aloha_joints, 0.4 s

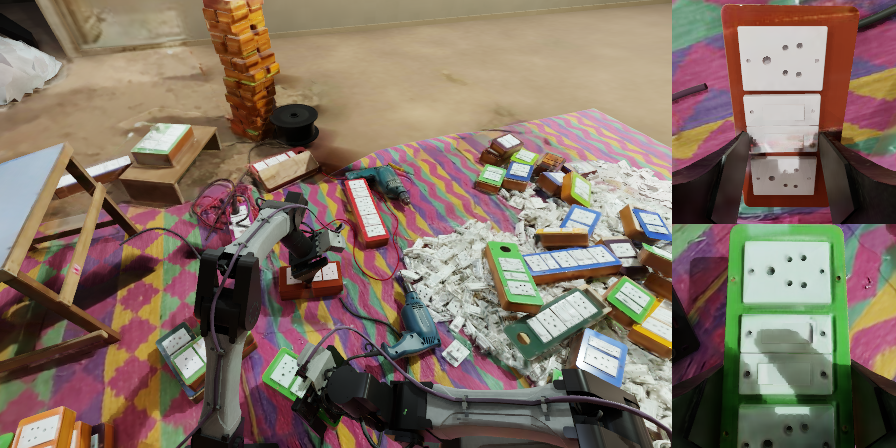R joints 76 59 23 5 14 8, 112 58 90, 44 74 -50, 86 -51 1, 81. L joints -14 127 109 -63 25 68, 434 78 64, 4 -44 -90, -100 -9 0, 57. Camera -112 1 816, 70 0 -72, -2 -100 -2
[-0.247, 2.219, 1.908, -1.097, 0.430, 1.194, 0.65, 1.323, 1.037, 0.402, 0.095, 0.247, 0.139, 0.93]

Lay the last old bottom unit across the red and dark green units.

[-0.244, 2.052, 1.939, -1.110, 0.439, 1.186, 0.18, 1.323, 1.037, 0.402, 0.095, 0.247, 0.139, 0.75]
